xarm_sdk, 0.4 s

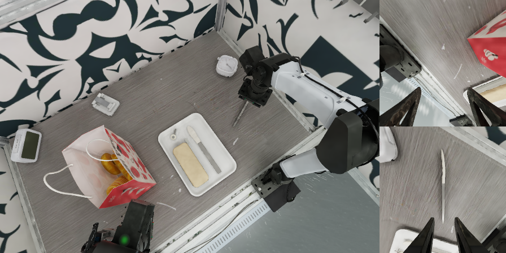R 293 -381 108, 6 -15 -99, -90 -43 1, 37. L 119 183 138, 1 4 -100, 83 -56 -1, 83. Camera 149 -10 747, 27 -17 -95, -55 -83 -1
right.set_servo_cartesian([293.2, -380.6, 108.1, 179.2, -9.4, -64.3])
right.set_gripper_position(339)
left.set_servo_cartesian([118.7, 182.7, 138.2, -179.3, -2.3, 55.8])
left.set_gripper_position(769)

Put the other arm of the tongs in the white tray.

right.set_servo_cartesian([299.2, -390.2, 87.7, 179.1, -9.3, -64.5])
right.set_gripper_position(343)
left.set_servo_cartesian([118.8, 182.8, 138.2, -179.3, -2.4, 55.9])
left.set_gripper_position(777)
